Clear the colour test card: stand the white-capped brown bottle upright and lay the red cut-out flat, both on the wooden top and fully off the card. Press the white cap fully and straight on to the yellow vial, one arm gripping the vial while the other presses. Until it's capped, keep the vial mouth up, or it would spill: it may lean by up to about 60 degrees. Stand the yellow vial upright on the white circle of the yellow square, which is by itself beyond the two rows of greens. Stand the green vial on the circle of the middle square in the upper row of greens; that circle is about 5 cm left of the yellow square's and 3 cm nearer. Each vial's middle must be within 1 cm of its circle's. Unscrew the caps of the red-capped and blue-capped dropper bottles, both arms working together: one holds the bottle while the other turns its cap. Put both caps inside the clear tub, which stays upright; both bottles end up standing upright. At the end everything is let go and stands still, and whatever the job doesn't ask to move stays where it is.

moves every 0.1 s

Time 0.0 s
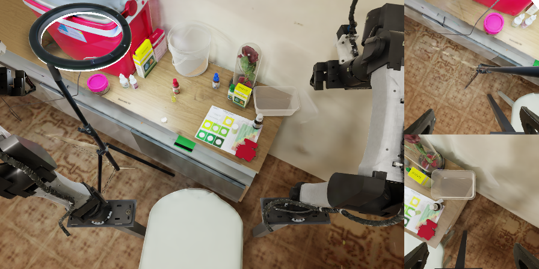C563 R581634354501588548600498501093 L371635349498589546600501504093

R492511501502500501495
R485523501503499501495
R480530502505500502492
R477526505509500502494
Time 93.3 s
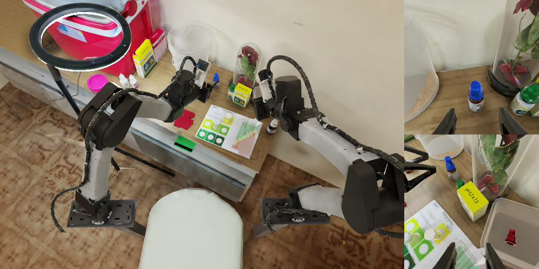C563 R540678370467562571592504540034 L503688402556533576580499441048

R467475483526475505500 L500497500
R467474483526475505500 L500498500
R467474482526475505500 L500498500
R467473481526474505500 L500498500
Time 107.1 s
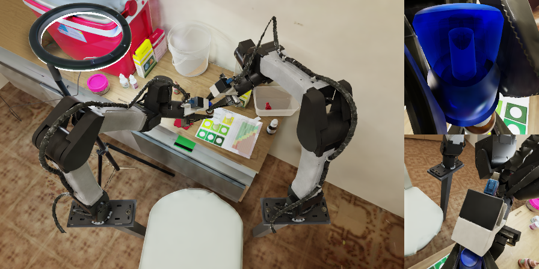C563 R497659351416542466452472583023 L504678358594532512501532405027

R501503499
R501502500
R500502500
L500498499
L500498499
L500498500
L500498500
L500498500
L500498499
L500498499
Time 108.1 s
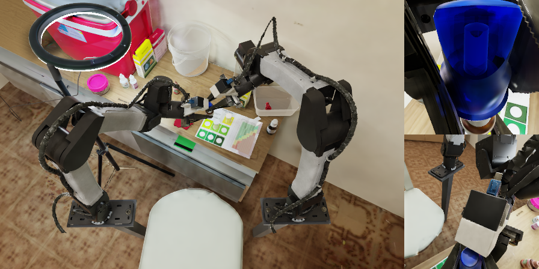C563 R498660351416542466453473584023 L503678358594533513502532405027

hold
hold
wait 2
R512497507501505500490 L502505513498496499490
R524494513502510499490 L503509526496491498490
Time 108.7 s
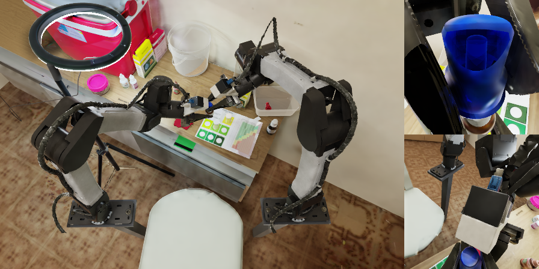C563 R499660351415542467454473585023 L503678359594532513503531405027

R533496518500517497490 L505513539494487497490
R535497521499521495490 L505516548493484496490
R531503520497522492490 L504516552493483495490
R528510522496523490490 L503513554494482495490
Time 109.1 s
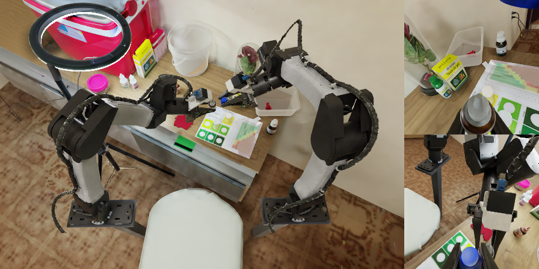C563 R510660356412544484471477593023 L506684369592533522515523404027

R528514523495524489490 L503512554495481495490
R528515524494525489490 L503512554494481495490
R529513526495525488490 L502513553494481495490
R529513527495525488490 L501515553494481495490
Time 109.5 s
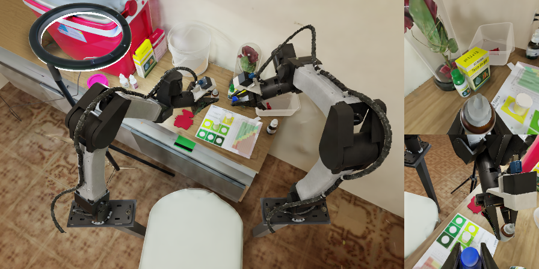C563 R519665360414551500492487599023 L509687383588532534531516406027

R530513527495526488490 L500516553493480495490
R531514526495526488490 L500517553493480495490
R532514526495526488490 L499518553493480496490
R532513527495526488490 L498520552493481496490
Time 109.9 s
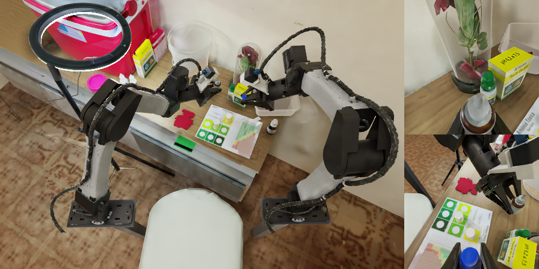C563 R528670365422560514515496599023 L511690396583531546546509412027

R533513527495527488490 L497525549492481497490
R533513527495527488490 L496531547491482498490
R534513526496527488490 L495537535491485499490
R535512527496527488490 L493540525491489501490
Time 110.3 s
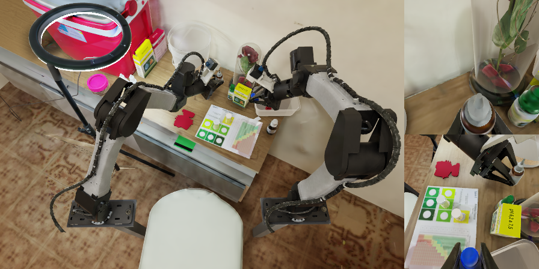C563 R537675371433570526538502593023 L513696407577532555558502418027

R536512527496527488490 L492536514493492502490
R536511527496527488490 L493530511495495502490
R537512527496527488490 L494521509497496501490
R537514528496528488490 L495515509498497500490
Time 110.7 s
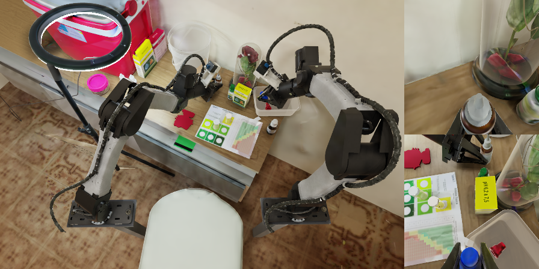C563 R547679375448578535559503581023 L512701408575536556560499420027

R538515529496528488490 L495513508499497500490
R539516530495528487490 L495513508499497501490
R539516530495528487490 L495513508499497501490
R539513532496528487490 L495513508499497501490
